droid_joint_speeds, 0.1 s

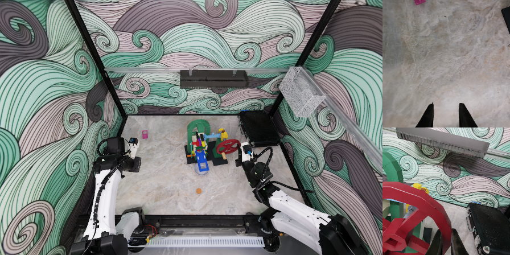R joints 30 55 15 40 20 -12, 309 -190 225, 98 17 2, 17 -96 21, 11. L joints 11 58 59 -64 9 17, 233 324 189, 46 -7 -88, -14 -99 0, 30. Camera -126 57 887, 64 0 -76, 0 -100 0

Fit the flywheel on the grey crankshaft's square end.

[0.00, -0.02, 0.02, -0.03, -0.01, 0.00, 1.00, 0.00, 0.00, 0.00, 0.00, 0.00, 0.00, 0.67]
